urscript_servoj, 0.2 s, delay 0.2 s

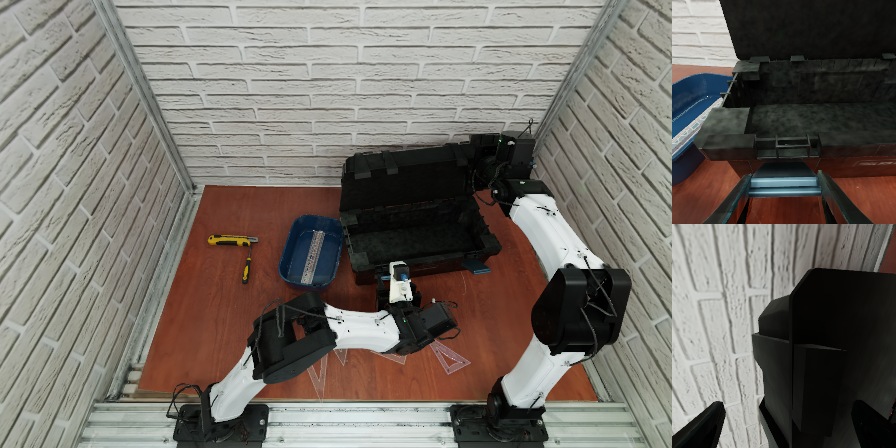R joints 0 102 93 -13 -4 87, 555 -294 312, 92 7 -38, -38 -5 -93, 89. L joints -71 125 83 -14 -71 -54, 301 -83 118, 95 13 -28, 14 -99 -1, 48. Camera -118 53 878, 62 0 -78, 0 -100 0
servoj([-0.0024, 1.7827, 1.6252, -0.2188, -0.0756, 1.5224]) # right
rq_move(0) # right
servoj([-1.2369, 2.1776, 1.4443, -0.2366, -1.2400, -0.9364]) # left
rq_move(117) # left

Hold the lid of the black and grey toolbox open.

servoj([-0.0062, 1.7523, 1.5314, -0.1115, -0.0980, 1.5235]) # right
rq_move(33) # right
servoj([-1.2626, 2.1745, 1.4647, -0.3204, -1.2530, -0.9997]) # left
rq_move(74) # left
